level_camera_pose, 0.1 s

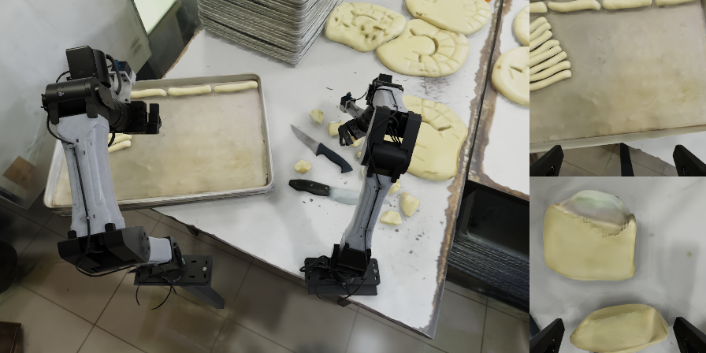R 284 904 605, -16 98 11, 88 9 47, 94. L -303 609 452, 1 88 47, 100 -1 -1, 94. Camera 925, -1 89 46, 100 1 0
R571726401484598511588509547094 L424652363501588547600499499094

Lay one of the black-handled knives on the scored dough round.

R571713401485598513588507548094 L424652363501588547600499499095
